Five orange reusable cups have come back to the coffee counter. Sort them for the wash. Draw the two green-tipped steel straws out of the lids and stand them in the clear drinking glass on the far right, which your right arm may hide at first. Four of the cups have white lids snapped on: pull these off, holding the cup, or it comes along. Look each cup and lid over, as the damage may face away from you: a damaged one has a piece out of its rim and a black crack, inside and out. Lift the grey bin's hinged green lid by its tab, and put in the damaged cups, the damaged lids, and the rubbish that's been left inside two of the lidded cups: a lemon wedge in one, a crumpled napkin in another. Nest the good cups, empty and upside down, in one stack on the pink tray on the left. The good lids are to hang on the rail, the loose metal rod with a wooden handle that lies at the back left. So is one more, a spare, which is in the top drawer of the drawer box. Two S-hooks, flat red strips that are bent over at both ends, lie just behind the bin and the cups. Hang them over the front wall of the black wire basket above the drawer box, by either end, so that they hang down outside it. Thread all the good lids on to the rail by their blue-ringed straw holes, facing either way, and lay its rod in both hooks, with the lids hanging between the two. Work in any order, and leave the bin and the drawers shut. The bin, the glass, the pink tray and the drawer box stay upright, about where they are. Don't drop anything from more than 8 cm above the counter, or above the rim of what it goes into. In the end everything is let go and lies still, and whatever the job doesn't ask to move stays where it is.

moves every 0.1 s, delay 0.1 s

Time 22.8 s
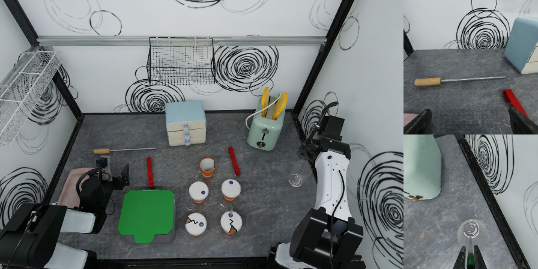C551 R600672371526581552592496461007 L416695373503521598600499497089

R500503509506502492494
R501501510507503492494
R499507508505502493494
R499503506504502495494
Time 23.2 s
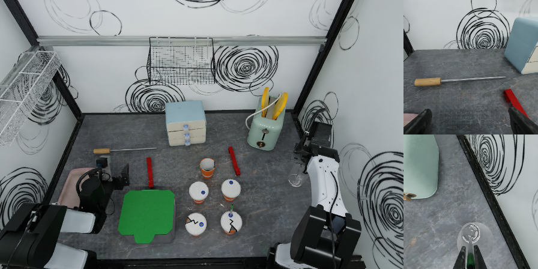C551 R599679372530580552592491461007 L416695373503521598600499497089

R501499506505502495494
R501499506504502495494
R499502505503502496494
R498502504503502497494
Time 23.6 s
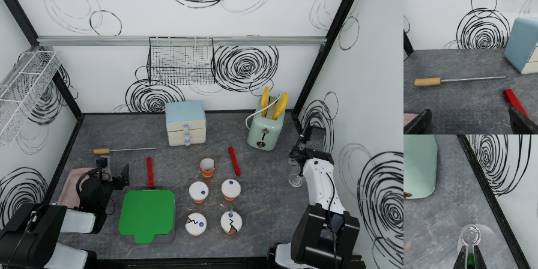C551 R599682373533578553591488461007 L416695373503521598600499497089

R499502504503502497494
R500500503502502498494
R500500504502502498494
R500501505502502497494
